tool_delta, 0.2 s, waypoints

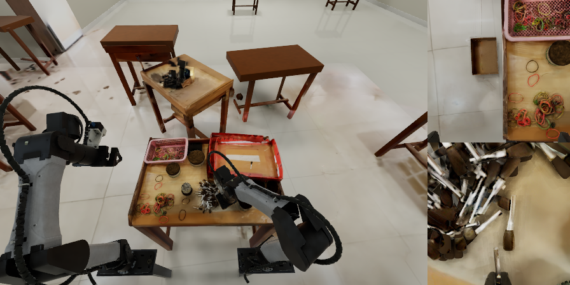R 54 781 307, -10 98 17, 87 1 50, 6. L -392 512 357, 0 88 47, 100 -1 1, 93. Camera 816, 0 76 65, 100 0 0

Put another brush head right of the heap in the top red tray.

R504501476500501500494 L500500500
